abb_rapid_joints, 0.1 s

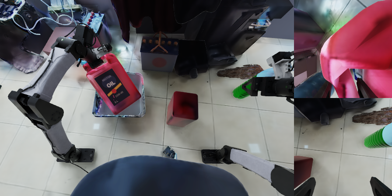R joints -13 76 99 -83 -5 -11, 279 -442 320, 48 0 -88, -1 -100 0, 92. L joints -15 122 123 -63 -9 43, 506 289 200, 48 4 -88, -73 -54 -43, 44. Camera 53 -2 749, 37 1 -93, 1 -100 -1
T_ROB_R: MoveAbsJ [-13.0,76.4,98.8,-83.5,-5.4,-10.7], vmax, fine, tool0;
T_ROB_R: g_MoveTo 92.0;
T_ROB_L: MoveAbsJ [-15.4,122.2,123.3,-63.4,-9.4,43.2], vmax, fine, tool0;
T_ROB_L: g_MoveTo 43.5;

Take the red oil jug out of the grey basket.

T_ROB_L: MoveAbsJ [-15.6,122.2,121.6,-62.5,-10.8,42.5], vmax, fine, tool0;
T_ROB_L: g_MoveTo 24.6;
